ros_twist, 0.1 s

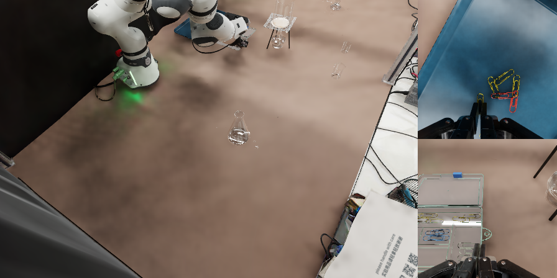R 287 -105 23, -1 65 -76, 100 1 0, 3. L -19 -33 16, 0 0 -100, 89 45 0, 7. Camera 845 -1142 900, -36 44 -82, 83 55 -7

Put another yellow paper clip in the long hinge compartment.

right_twist: {linear: {x: 0.000, y: 0.000, z: 0.000}, angular: {x: 0.00, y: 0.00, z: 0.00}}
right_gripper: {position: 0.000}
left_twist: {linear: {x: 0.001, y: 0.001, z: 0.037}, angular: {x: 0.00, y: 0.00, z: 0.00}}
left_gripper: {position: 0.007}
